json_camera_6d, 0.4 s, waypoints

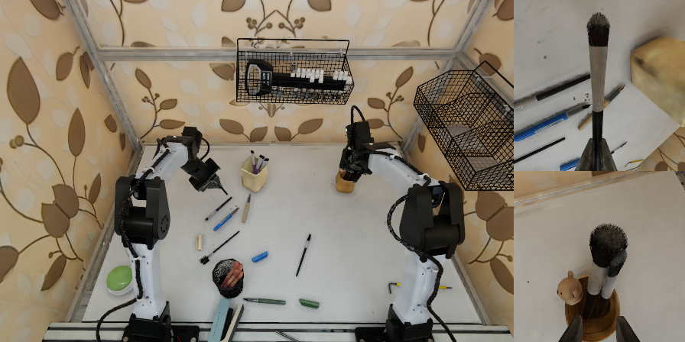R 340 -23 968, 23 8 97, 94 22 -24, 28. L -129 49 951, 47 48 74, 69 -73 3, 6. Camera 857, -1 -66 -75
{"right": {"position": [0.340, -0.023, 0.968], "rotation": [0.236, -0.971, 0.027, 0.944, 0.222, -0.244], "gripper": 0.028}, "left": {"position": [-0.129, 0.049, 0.951], "rotation": [-0.552, -0.497, 0.670, 0.687, -0.726, 0.027], "gripper": 0.006}}

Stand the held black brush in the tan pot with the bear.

{"right": {"position": [0.223, -0.022, 0.882], "rotation": [0.060, -0.997, 0.044, 0.944, 0.071, 0.323], "gripper": 0.040}, "left": {"position": [-0.034, 0.033, 0.886], "rotation": [-0.014, -0.894, 0.447, 0.637, -0.353, -0.685], "gripper": 0.000}}
